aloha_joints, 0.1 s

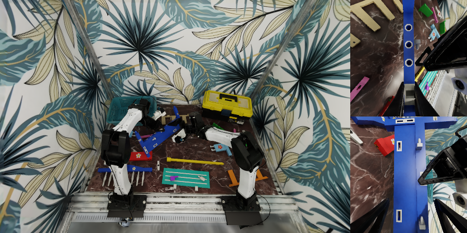R joints 33 114 74 5 -40 -94, 378 72 144, 18 88 -43, 42 33 85, 92. L joints -9 111 93 -63 40 23, 378 137 154, 1 -65 -76, -58 -62 53, 18. Camera -114 68 893, 63 -1 -78, 0 -100 2
[-0.153, 1.935, 1.630, -1.103, 0.701, 0.403, 0.19, 0.572, 1.984, 1.299, 0.087, -0.690, -1.645, 0.99]

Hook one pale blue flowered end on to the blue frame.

[-0.212, 1.966, 1.720, -1.129, 0.659, 0.465, 0.00, 0.537, 1.871, 1.194, 0.054, -0.671, -1.575, 1.00]
